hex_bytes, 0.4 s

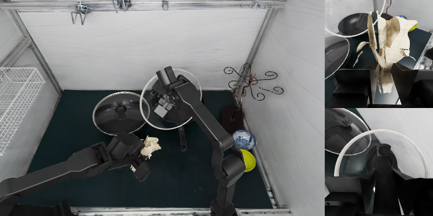R 35 591 565, -7 73 68, 61 -51 61, 27. L -71 677 338, 55 69 48, 64 3 -77, 18. Camera 890, 0 76 65, 100 0 0

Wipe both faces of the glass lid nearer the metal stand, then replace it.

80987A9137F97BB98EFFF7B88408BC7D4687964FFF
